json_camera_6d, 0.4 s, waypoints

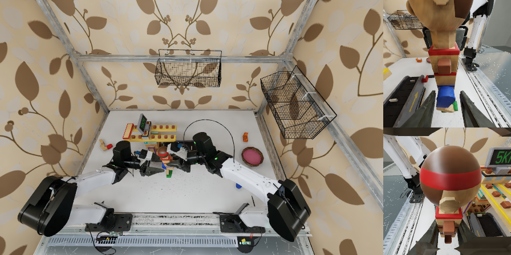R -96 147 694, -93 19 31, 5 -78 63, 31. L -134 174 727, 99 11 4, -7 80 -60, 46. Camera 867, 0 -63 -78
{"right": {"position": [-0.096, 0.147, 0.694], "rotation": [-0.358, -0.600, -0.715, 0.054, -0.778, 0.626], "gripper": 0.031}, "left": {"position": [-0.134, 0.174, 0.727], "rotation": [0.102, -0.592, -0.799, -0.066, 0.798, -0.600], "gripper": 0.046}}

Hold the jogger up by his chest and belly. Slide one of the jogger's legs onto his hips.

{"right": {"position": [-0.095, 0.148, 0.694], "rotation": [-0.365, -0.604, -0.709, 0.054, -0.774, 0.631], "gripper": 0.006}, "left": {"position": [-0.136, 0.173, 0.728], "rotation": [0.105, -0.599, -0.794, -0.056, 0.793, -0.606], "gripper": 0.047}}
